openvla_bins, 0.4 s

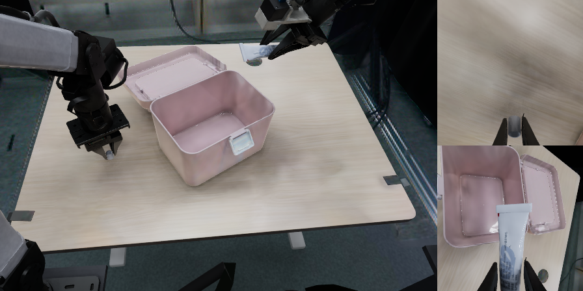R 99 -187 591, -65 47 60, -43 -88 22, 26. L -231 14 646, -4 62 78, 83 -42 38, 14. Camera 566, 4 -61 -79

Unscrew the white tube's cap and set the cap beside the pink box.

128 129 128 128 128 128 58 128 128 128 128 128 128 28
